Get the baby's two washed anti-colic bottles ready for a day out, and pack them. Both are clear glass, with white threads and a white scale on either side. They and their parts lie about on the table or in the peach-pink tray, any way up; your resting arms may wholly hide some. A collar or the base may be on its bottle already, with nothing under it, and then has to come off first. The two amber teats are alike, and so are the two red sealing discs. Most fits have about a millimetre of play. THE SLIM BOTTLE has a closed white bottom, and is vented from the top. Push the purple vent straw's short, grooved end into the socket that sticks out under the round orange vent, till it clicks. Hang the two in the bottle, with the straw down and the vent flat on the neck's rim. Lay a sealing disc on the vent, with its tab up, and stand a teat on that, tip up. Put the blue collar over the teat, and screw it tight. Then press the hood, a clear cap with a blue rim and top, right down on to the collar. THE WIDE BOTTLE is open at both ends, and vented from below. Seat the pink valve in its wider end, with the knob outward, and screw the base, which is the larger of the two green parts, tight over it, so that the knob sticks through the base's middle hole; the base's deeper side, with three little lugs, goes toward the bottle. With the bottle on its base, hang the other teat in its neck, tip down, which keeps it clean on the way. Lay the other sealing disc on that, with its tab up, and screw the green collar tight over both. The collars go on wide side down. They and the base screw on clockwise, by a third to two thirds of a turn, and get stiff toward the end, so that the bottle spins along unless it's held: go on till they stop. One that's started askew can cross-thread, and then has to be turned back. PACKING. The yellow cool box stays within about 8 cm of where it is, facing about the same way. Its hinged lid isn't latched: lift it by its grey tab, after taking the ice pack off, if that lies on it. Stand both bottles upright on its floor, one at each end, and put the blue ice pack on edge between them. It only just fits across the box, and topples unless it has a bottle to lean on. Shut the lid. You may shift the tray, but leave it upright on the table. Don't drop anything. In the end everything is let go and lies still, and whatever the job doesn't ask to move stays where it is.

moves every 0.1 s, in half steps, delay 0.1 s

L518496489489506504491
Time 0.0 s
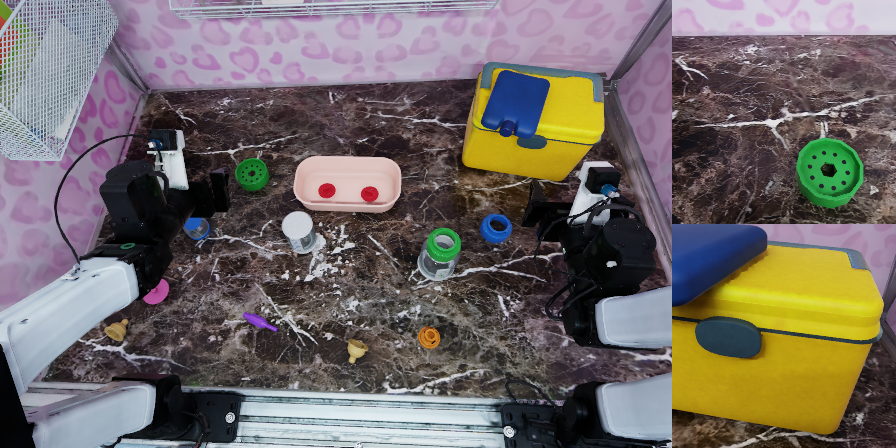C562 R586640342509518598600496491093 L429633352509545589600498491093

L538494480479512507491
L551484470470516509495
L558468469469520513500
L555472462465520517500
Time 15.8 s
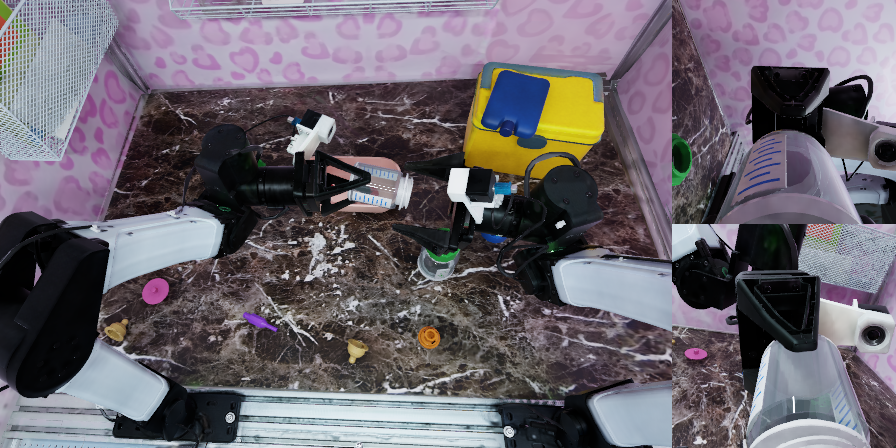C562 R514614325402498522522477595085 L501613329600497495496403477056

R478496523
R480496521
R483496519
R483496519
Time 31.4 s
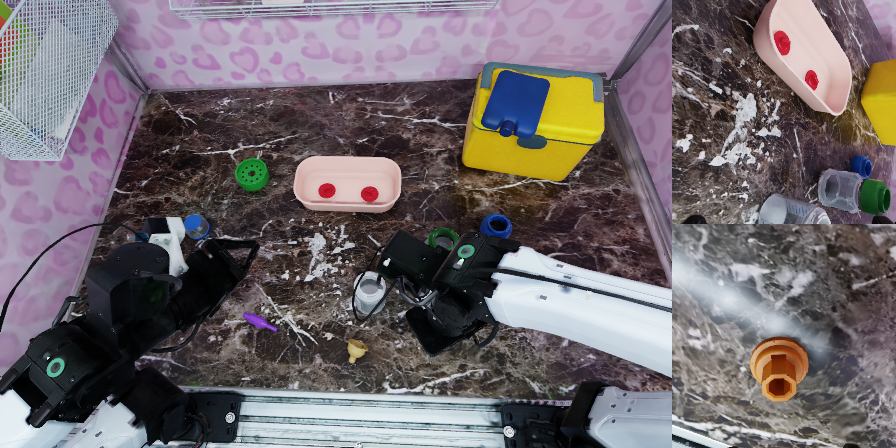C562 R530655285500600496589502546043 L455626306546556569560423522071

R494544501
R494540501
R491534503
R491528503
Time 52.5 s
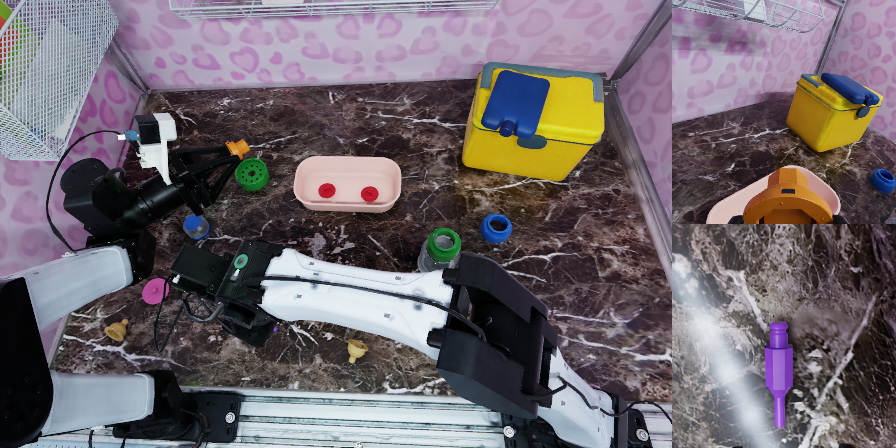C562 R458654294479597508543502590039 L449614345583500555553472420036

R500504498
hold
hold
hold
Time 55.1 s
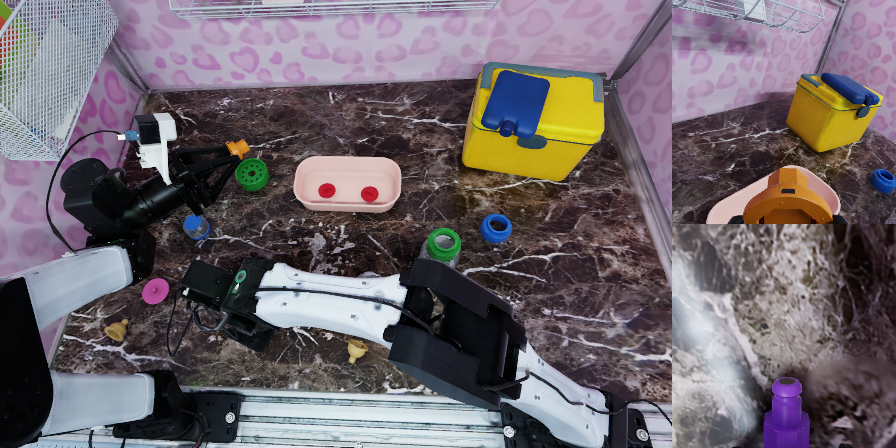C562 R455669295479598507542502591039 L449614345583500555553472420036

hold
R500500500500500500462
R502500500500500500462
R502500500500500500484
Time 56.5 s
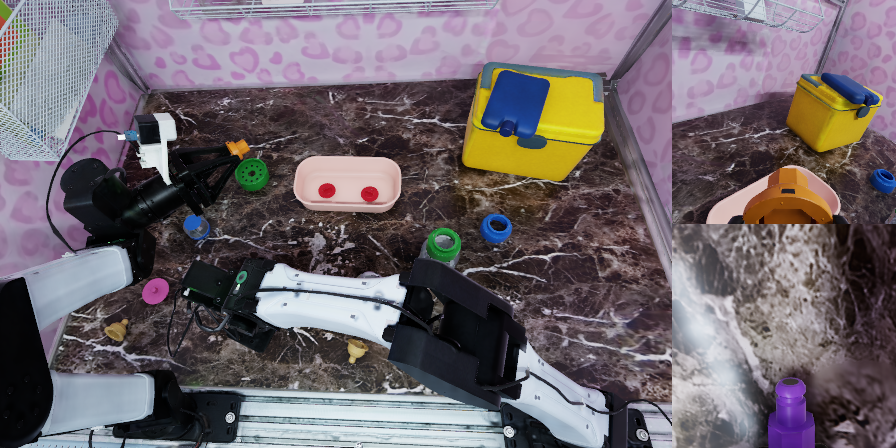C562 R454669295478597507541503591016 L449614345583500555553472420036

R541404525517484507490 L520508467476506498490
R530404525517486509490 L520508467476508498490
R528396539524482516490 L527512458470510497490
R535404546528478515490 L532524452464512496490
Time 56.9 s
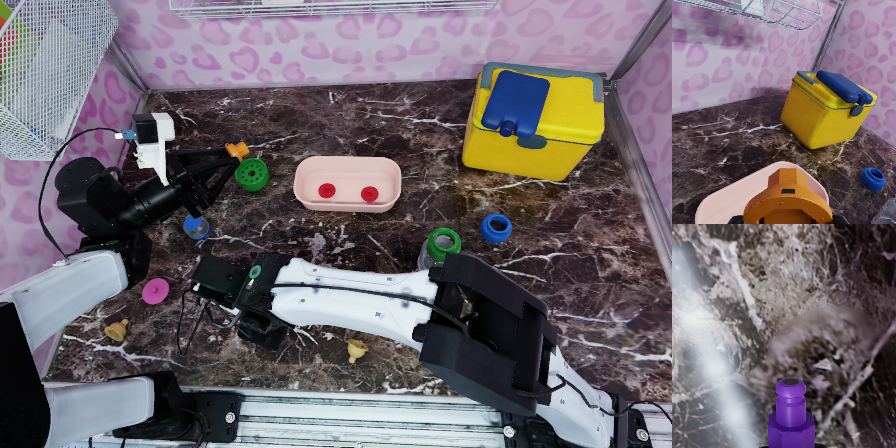C562 R460662295478597508534500594016 L450613342584503555552467422036

R542420543528478513490 L532524452464512496490
R536410550532476517490 L533524447462512496490
R534404554535474520490 L536530443456514495490
R530410549533476520490 L533530445458514495490
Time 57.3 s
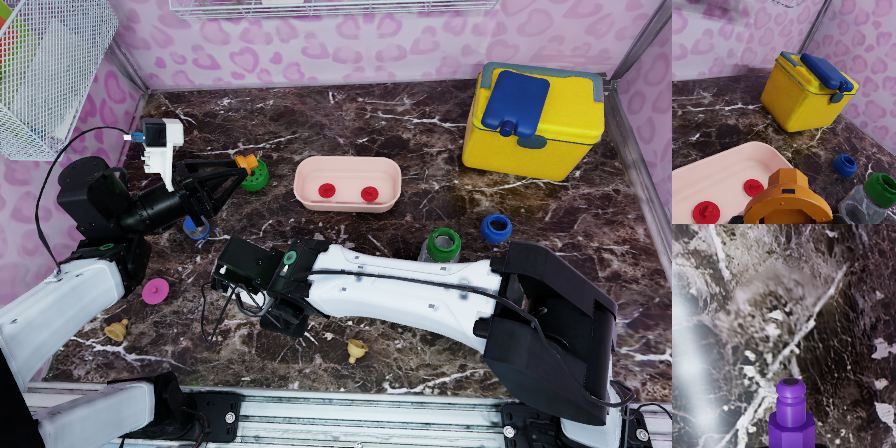C562 R469655299474596514523493597016 L454613337586509550548456424036

R530404551535474520490 L534528441456514495490
R534404554537472520490 L534526439454514495490
R533412548534474518490 L534522443458514495490
R534408550535474520490 L534520441458514495490
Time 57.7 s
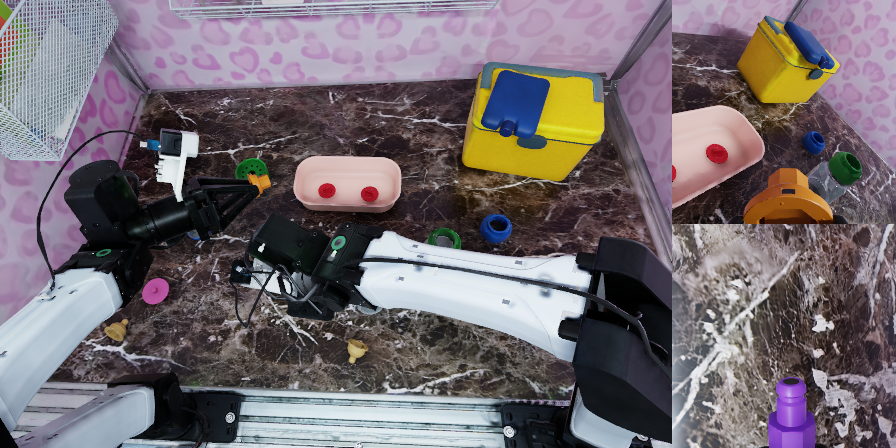C562 R477647305466592521511482598016 L458616330589515543543442431036

R531406548535472520490 L534518441458514495490
R530412541531474519490 L531514444462514496490
R525416536529474519490 L529510446464514496490
R518424529525476518490 L526510450466512497490
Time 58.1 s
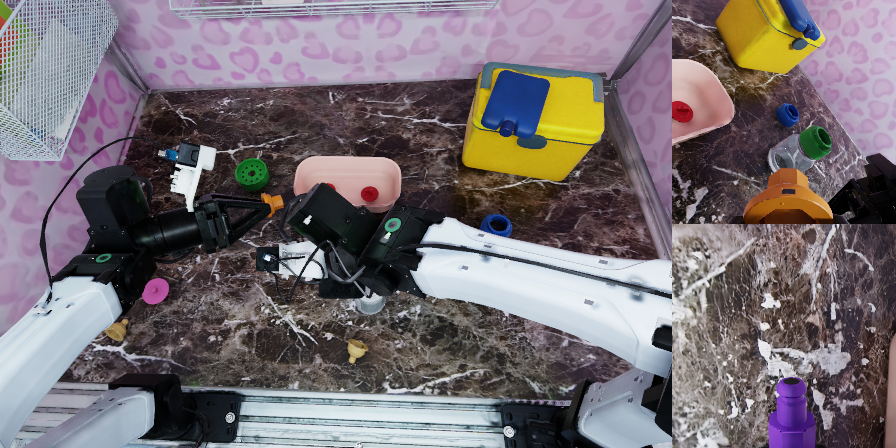C562 R484638311459587529502469595016 L463618323592520534538430440036

R515432523522478516490 L526508452468512495490
R509438520520482515490 L523506457474510496490
R503444517518486515490 L518504462476508496490
R500448512514490512490 L516502464480508497490
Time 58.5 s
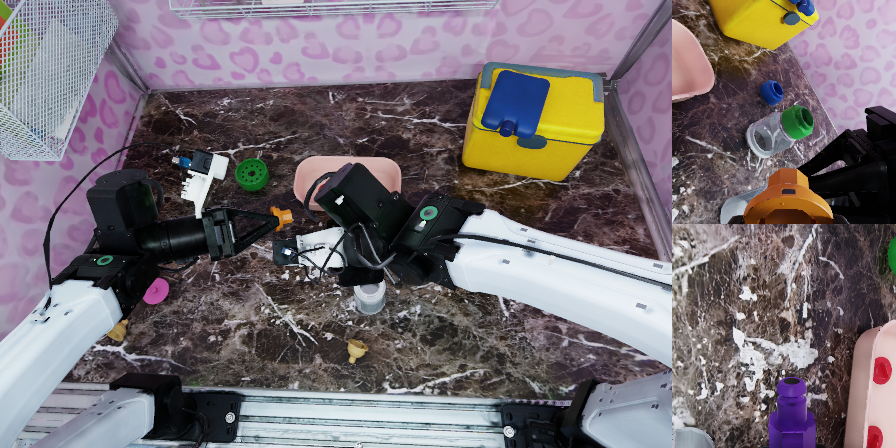C562 R488633314454583531494462592016 L466619319593523528535422448036

R498450512512492512490 L515502468480508497490
R500450512512492514490 L515502468482508497490
R500450512512494514490 L513502472486508498490
R498454510510496514490 L512500474488508498490
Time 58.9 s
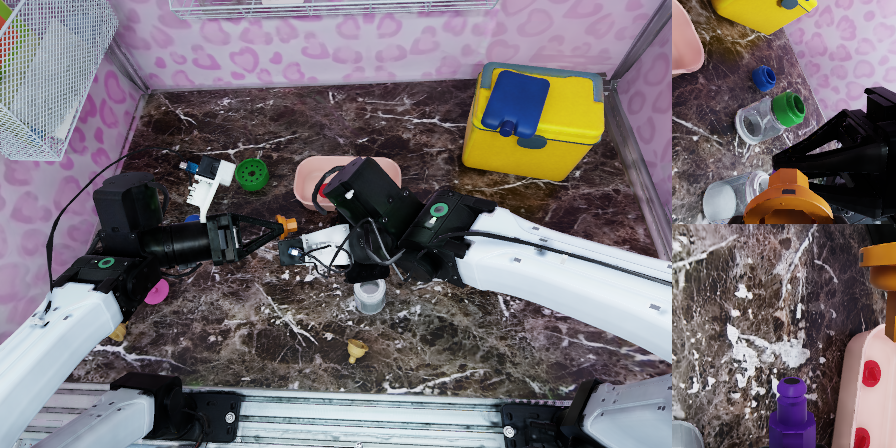C562 R489632315452582531490460591016 L468620316594524524533418454036

R493456507508498511490 L512498474488508498490
R493460507506500511490 L512498476490506496490
R493460507506500511490 L509496479492506497490
R493460507506500511490 L507496483494504497490
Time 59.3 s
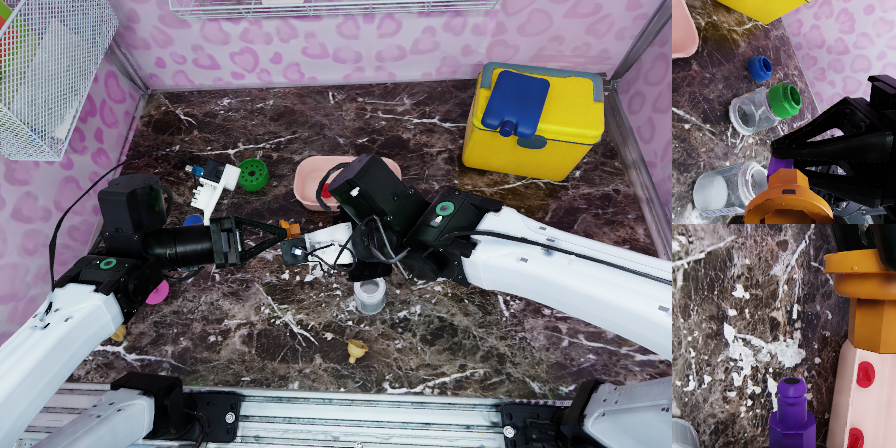C562 R490631316451581531490459591016 L469621314594525522532416457036

R493462507506500511490 L505498485496504497490
R493468507507500509490 L505498485
R493478507505500507490 L505498485
R495488505 L504500486
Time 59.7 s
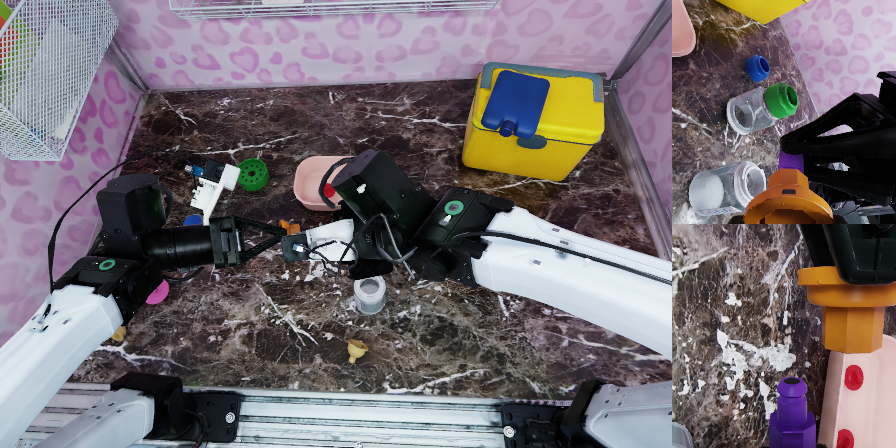C562 R489628316448579533491457590016 L469620314594524522532415458036

R497492504 L504504488
R498496502 L501506492
L501506494
L499506496
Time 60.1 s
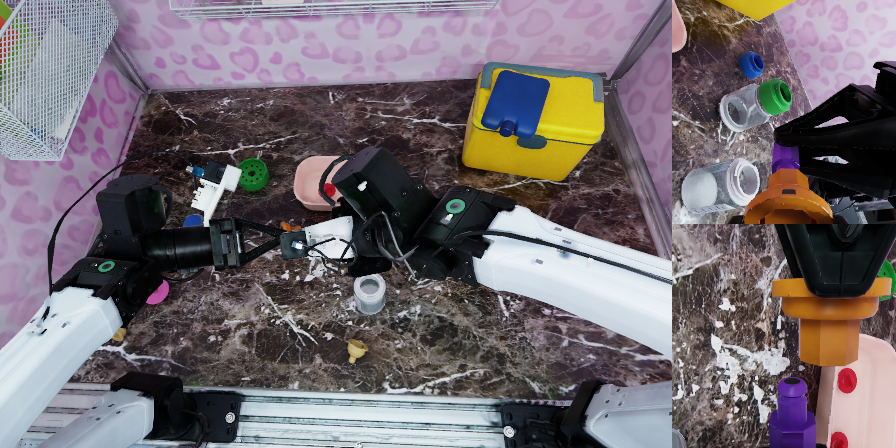C562 R489627316447578534492456589016 L470619313595524520530415457036

L498506498
hold
hold
hold
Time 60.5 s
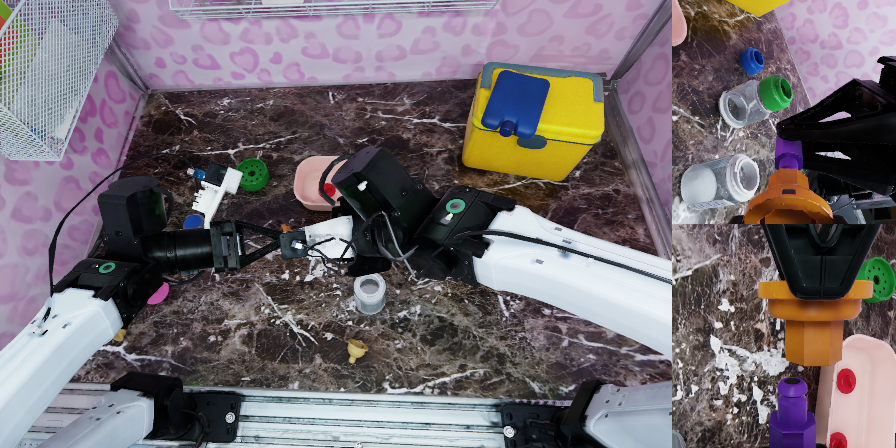C562 R489626316447578534492456589016 L470620312595524520530414458036

hold
L504502499
L509504497
L509504497
L508500501
L503496507506496501490
L500496510506496501490
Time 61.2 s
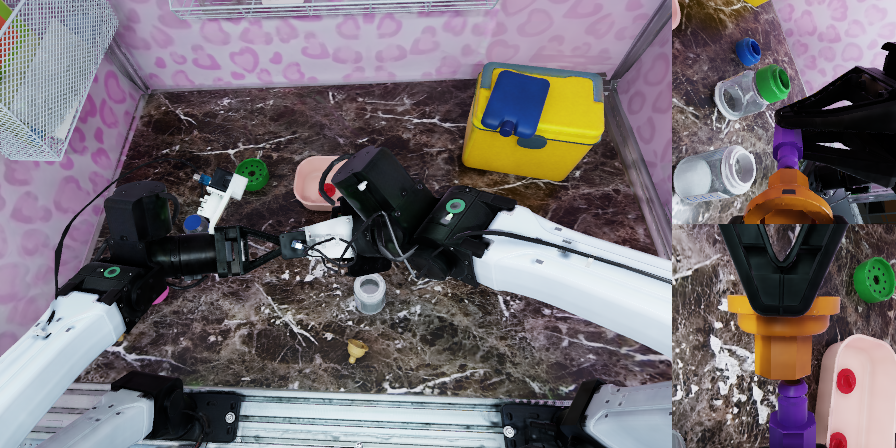C562 R489626316447578534492456589016 L471621310596524517529413460036

L500496512506496503490
L498498514506496503490
L498498512506496503490
L500498512504496503490
L500496510
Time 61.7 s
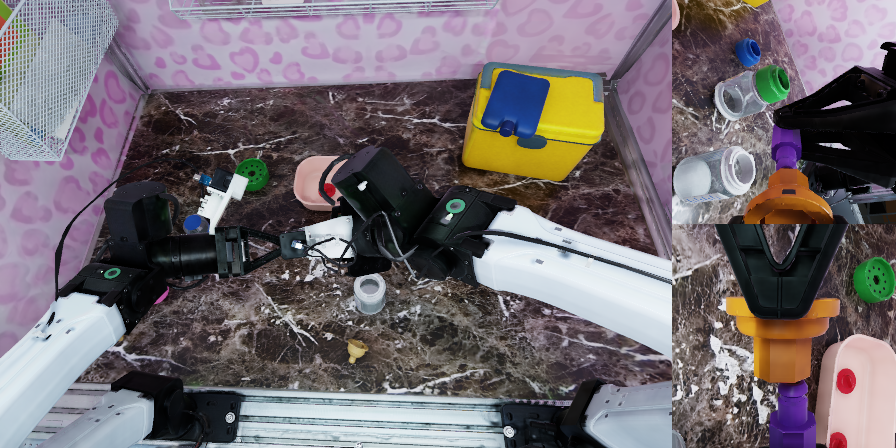C562 R489626316447578534492456589016 L471621310595524518530414459036

L501496508
L499496506
L499494504
L501494504
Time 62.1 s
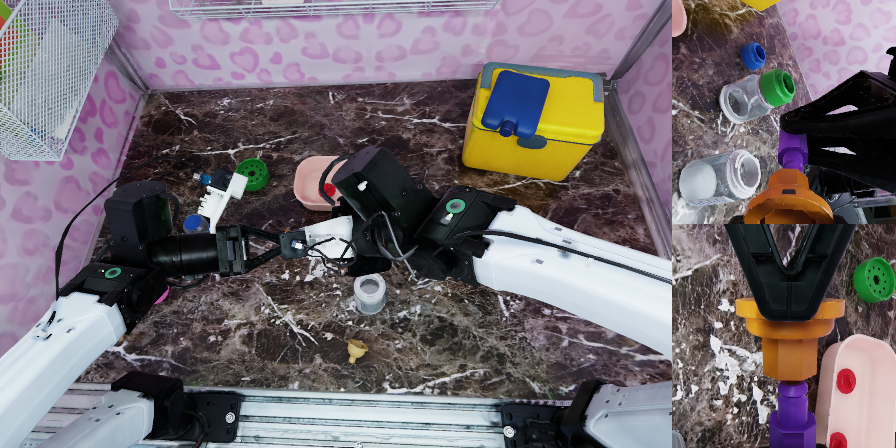C562 R489626316447578534492456589016 L471622311595525519531414459036

L502494502
hold
hold
hold
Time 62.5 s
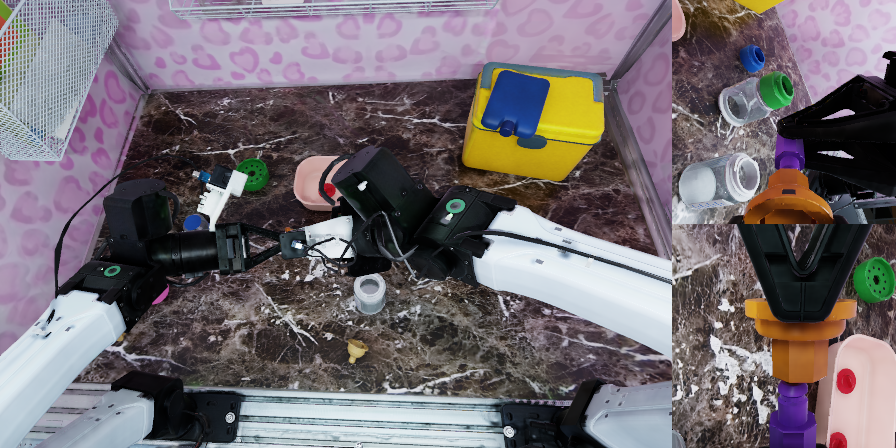C562 R489626316447578534492456589016 L471621312595525519531414458036

L500500498
L503500496
L505502497
L507502497
L506502499
L506504501
L508506501
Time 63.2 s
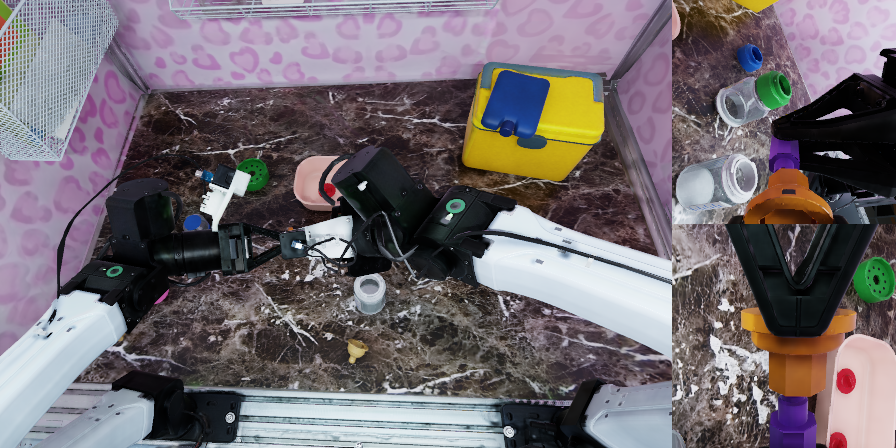C562 R489626316447578534492456589016 L472621311595525519531415457036

L508506501
L506506499
L505506497
L503506496
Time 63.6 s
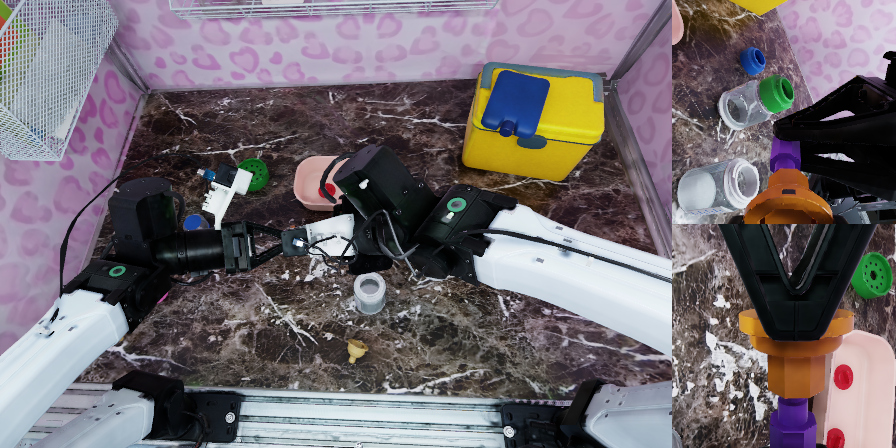C562 R489626317447578535493455589016 L473621312595525520532415458036

R499500496 L503506494
R499500496 L503506494
R499500496 L503506494
R499500496 L503504494
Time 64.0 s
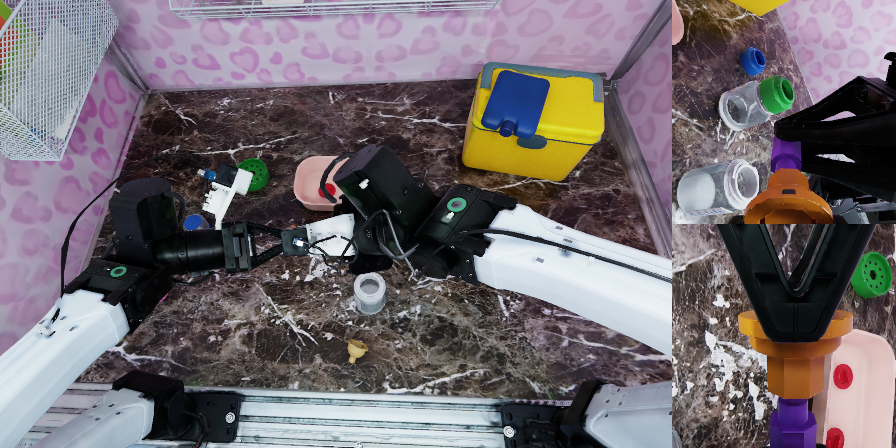C562 R489626317447578535493455589016 L473621312595525520532415458036

L501504496
L501502496
L500502498
L498502498
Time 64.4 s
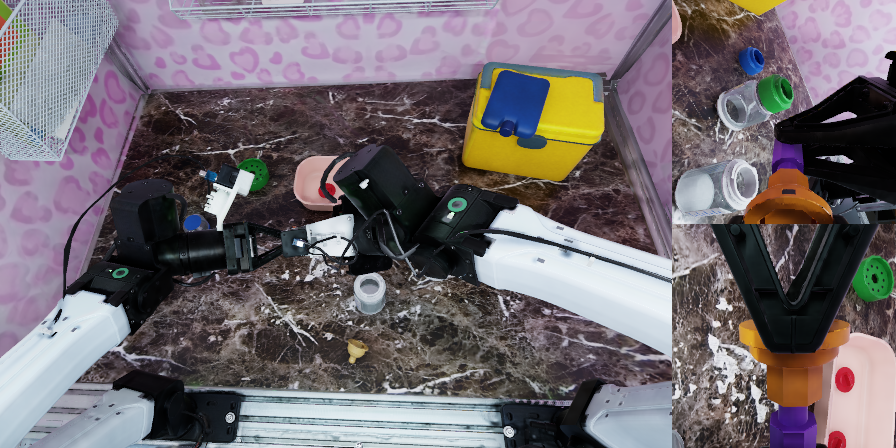C562 R489626317446577534492456589016 L473621312595525520531415458036

hold
hold
hold
L501502496
L501502496
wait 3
R494498499500498502490 L502502498
R486492498501496506490 L506504499
R473480494502492512490 L508504499
R461470492503490519490 L508502501
R451458492504486523490 L510502502502500500490
R437446488507482530490 L512502500
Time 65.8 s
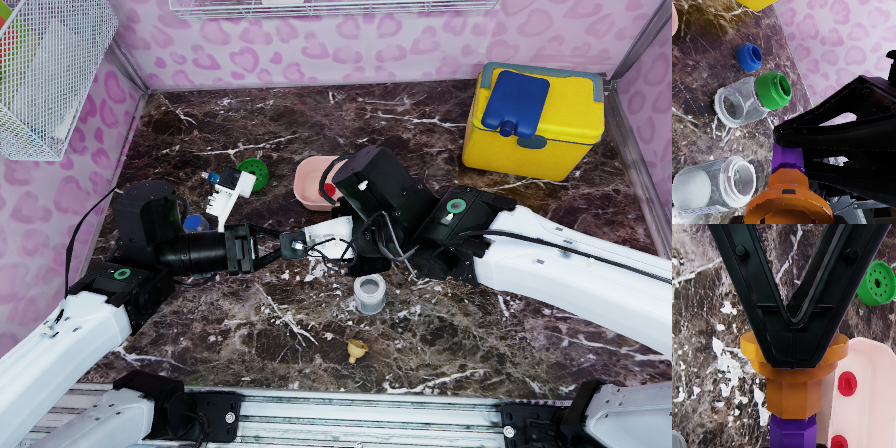C562 R488626316446577533491456589016 L474622311595524519530414458036

R426432482508478536490 L514504500
R414420478509474542490 L516504501502502500490
R414420478509474542490 L514504500
R418422483510476540490 L512502502
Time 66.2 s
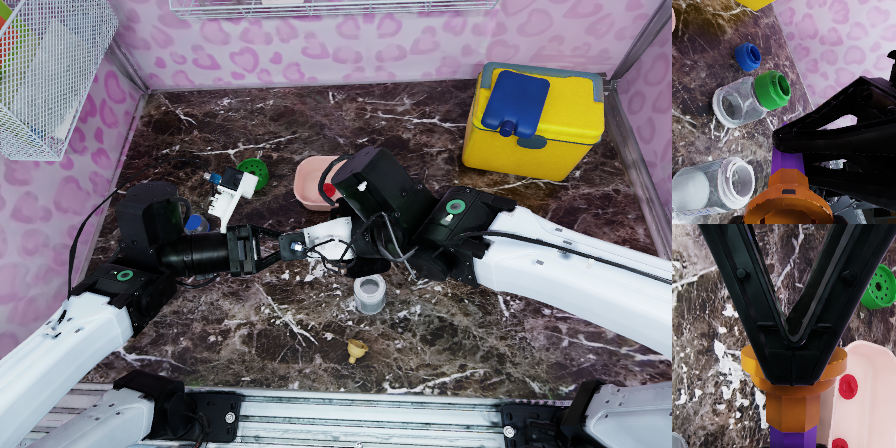C562 R488626316445577532491456589016 L475622311595524519530414458036

R435438487507482534490 L510502502
R450456494506488525490 L508502503
R452456494504488525490 L508502503502500502490
R464468496503492519490 L506502503
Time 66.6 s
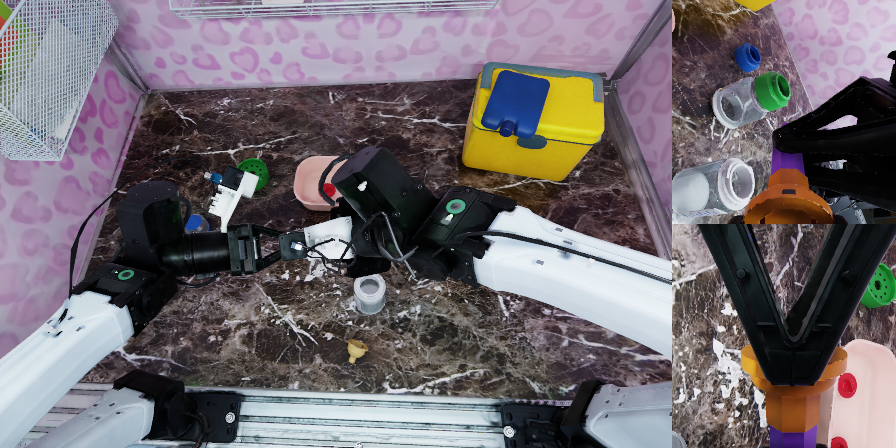C562 R488626316446577533491456589016 L475622311595524519530414458036

R474476500502494512490 L505502505
R483484503503498509490 L503502505502498502490
R483486503503498509490 L503500505
R491490505501500506490 L501500506
R495494507501502504490 L501500506
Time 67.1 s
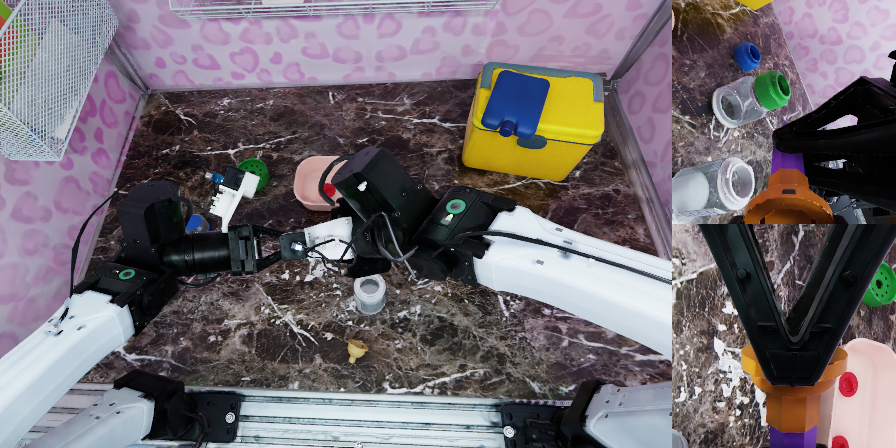C562 R488626316446578533491456589016 L475622311595524518530414458036

R501498508502502500490 L499500506
R505500509500504498490 L499500506
R507502509 L499500506
R507502509 L493498505
R505502509 L487496504
R505502507 L488496502
R505500507 L490496500
R505500509 L491496503
R505502509 L493496505
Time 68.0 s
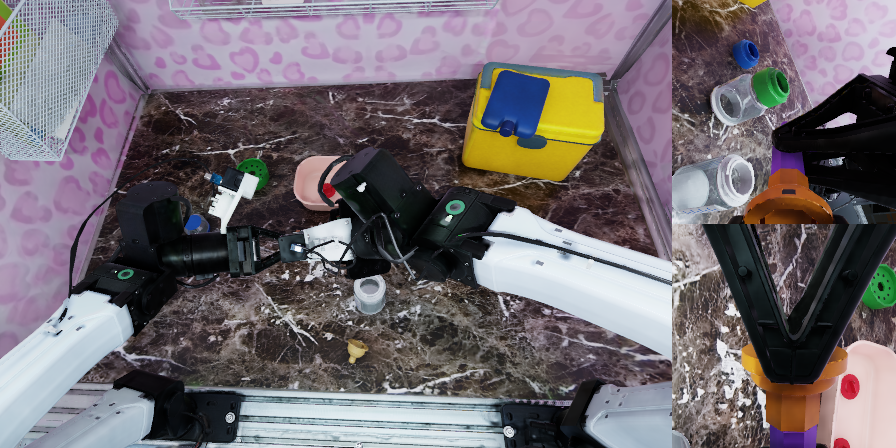C562 R488626315445578532490456589016 L475622311596524517529414457036

R505502509 L493496505
R505500509 L493494505
R505500509 L493496505
R505502509 L493496505
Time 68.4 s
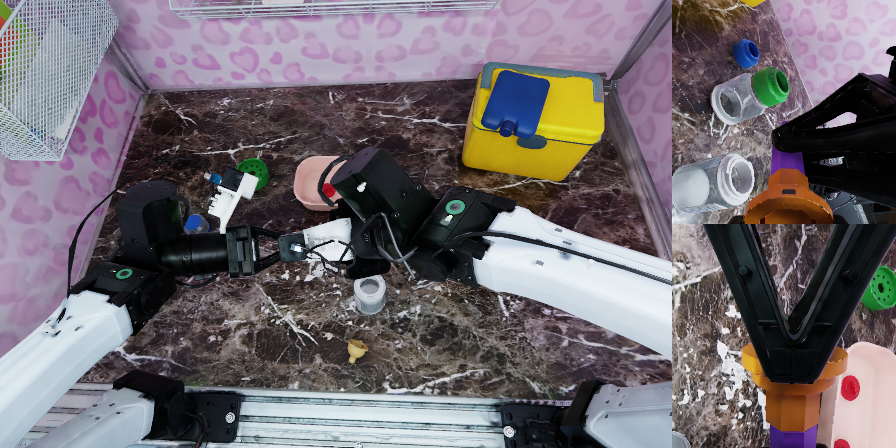C562 R488626315445577532490456589016 L474622311596524517529415457036

R507506507 L495500503
R507508505 L497502504
R509508506 L497504504
R509508506 L497504504
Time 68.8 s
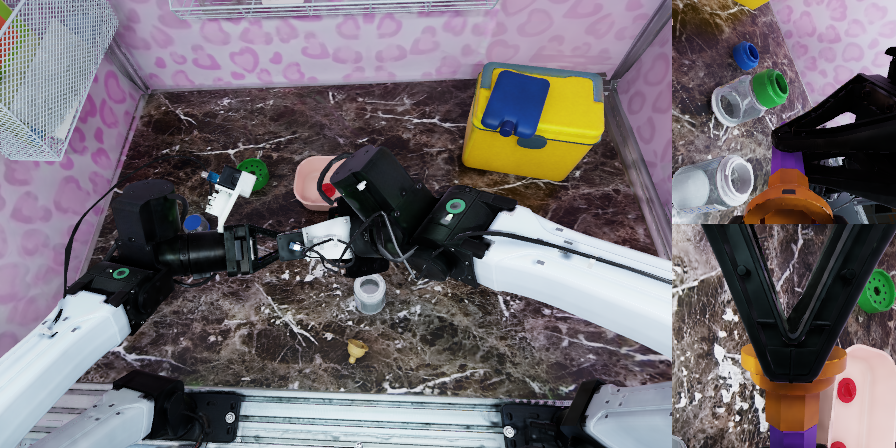C562 R487625315444577532490456589016 L474621311595524518530415457036

R507508505501504496514 L497504504
R509508506501504496512 L497504504
R509508506501504496510 L497504504
R497506493
R490504486 L504498501
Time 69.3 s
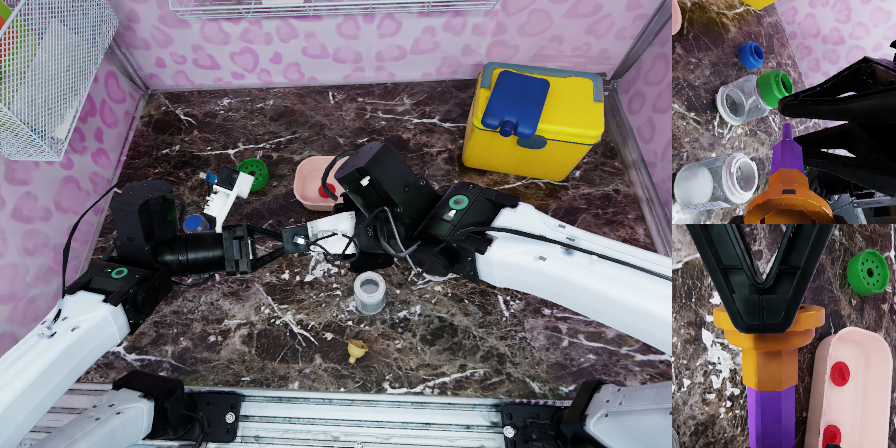C562 R490626318448578536493455589027 L473622311595525519531414459036

R488504486498494502500 L504498501
R492504489 L504498501
R491504491 L504498501
R491504491 L502496502
R493504493 L502496502
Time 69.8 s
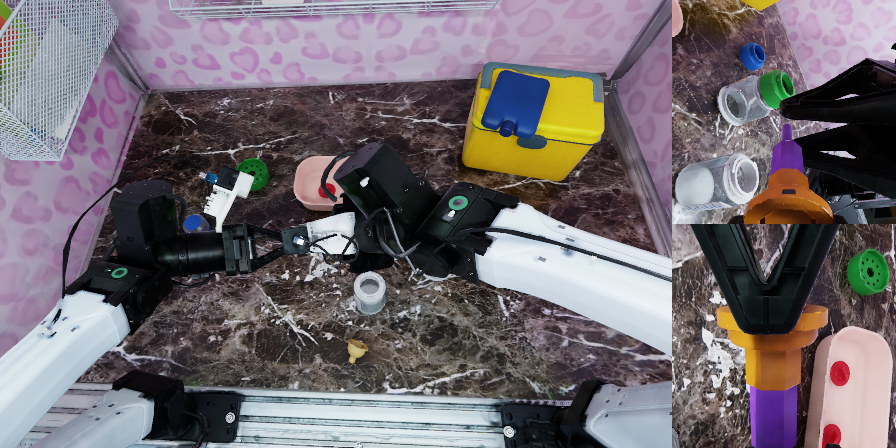C562 R490626318448578536493455589027 L473622311595525519531414459036

R495504495
R496504497
R498504498
hold
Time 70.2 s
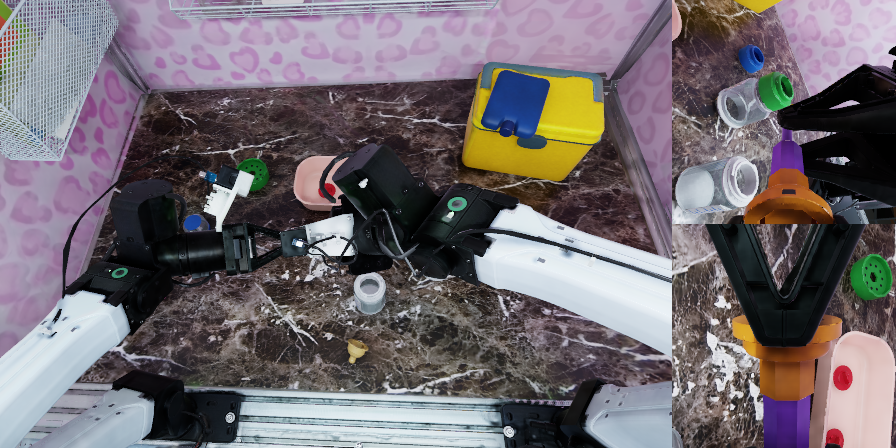C562 R489626317447578534492455589027 L473622312595525519531415458036

hold
hold
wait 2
R520480489500502502500 L509504497498502512490
R538462478 L517506495498506524490
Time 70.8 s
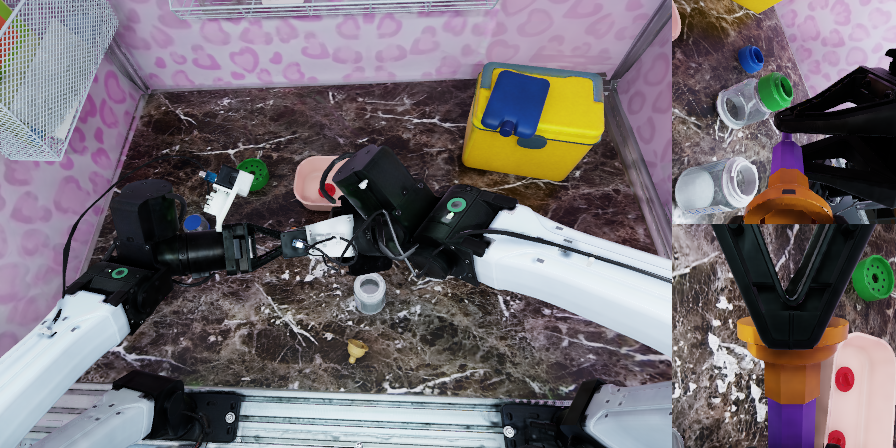C562 R489626317447578534492455589027 L473622312595525519531415458036

R562450467501506504500 L521504495499508532490
R579440460505510507500 L517510497498508536490
R577452464505510507500 L509520495495504534490
R582472469503514507500 L508526491492504535490
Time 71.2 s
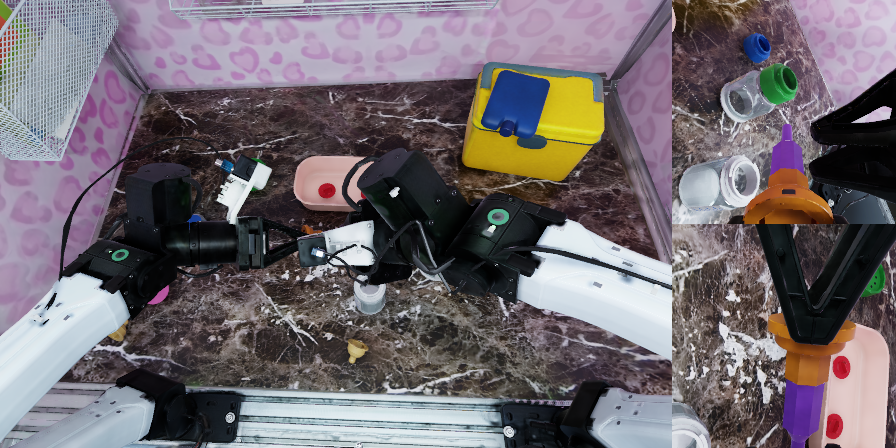C562 R496620311445575536493453588027 L478619311592536515539421453036

R588488472503518505500 L508526491492504535490
R596494469505522507500 L509520491494506538490
R572490479505518505500 L501516494495504530490
R572486483507520507500 L499518494495502530490
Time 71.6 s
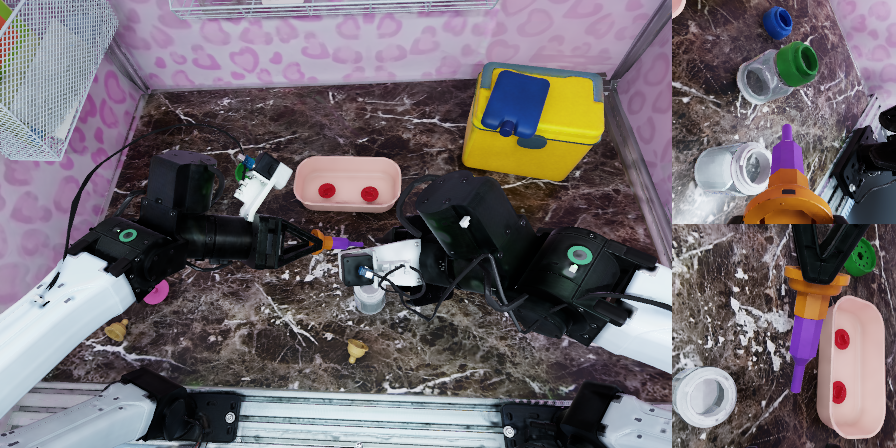C562 R508618305443572540500451587027 L481620311586550511548427452036

R576490484507522507500 L501518492495502532490
R593496477507524507500 L507516493495504534490
R576490482507522507500 L503512492496504528490
R576490482507522507500 L501516494495504532490
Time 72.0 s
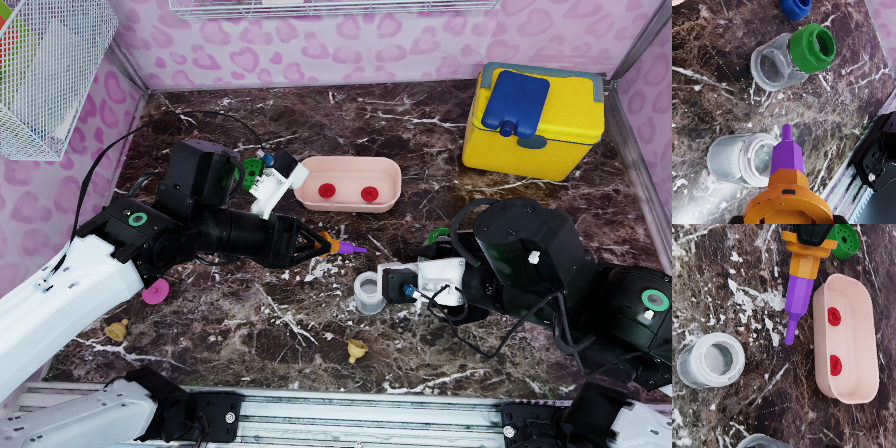C562 R518617301442567547508448585027 L484621310579560508556434450036

R580500481505522505500 L504518490496506538490
R576504482504520503500 L505514493496506536490
R565500484504518503500 L508514489496508540490
R553502488502516502500 L504518488494506548490
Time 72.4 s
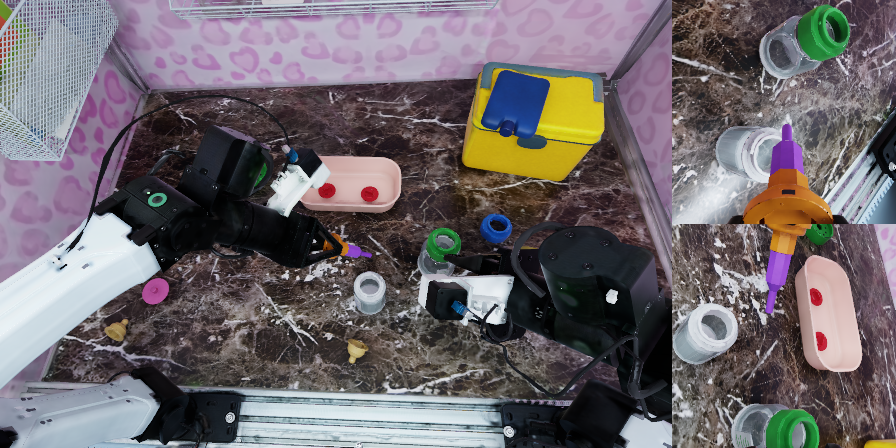C562 R528615297442561554517444581027 L488621309570571505562442447036

R539508494498512500500 L508520491495508554490
R527508496496510497500 L506522487495508556490
R516504499498508498500 L498524486495508558490
R512502498498506498500 L494524485494506560490
